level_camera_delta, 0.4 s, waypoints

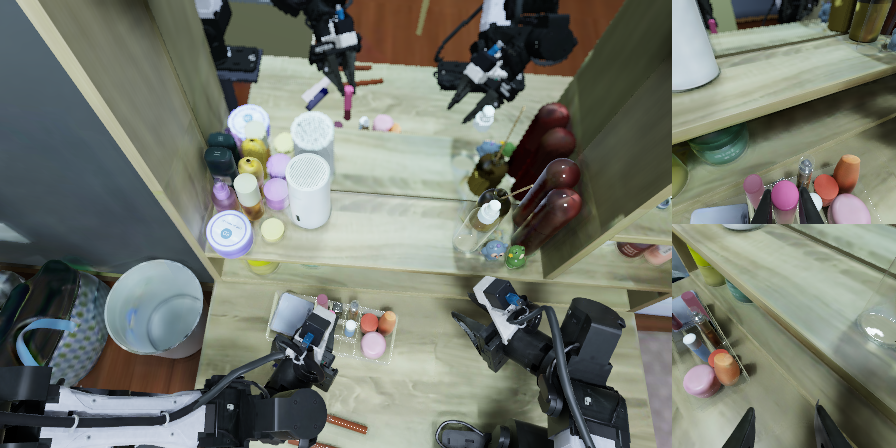R 216 745 178, -58 51 63, 74 0 68, 37. L -2 747 159, 46 32 83, 87 1 -49, 15. Camera 896, 1 92 40, 100 -1 0

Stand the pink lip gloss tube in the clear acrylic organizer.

R500500500500500500501 L481526511501491500485
